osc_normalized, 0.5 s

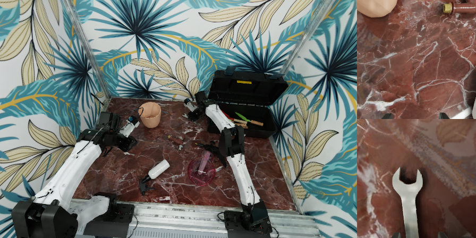R 574 -52 23, 35 34 -87, 71 -70 1, 33. L 275 244 173, 48 -29 -83, -51 -86 1, 41. Camera -101 20 817, 64 1 -77, 6 -100 3

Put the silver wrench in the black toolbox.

[0.005, 0.000, -0.097, -0.004, -0.004, -0.010, 0.29, 0.000, 0.000, 0.000, 0.000, 0.000, 0.000, 0.13]
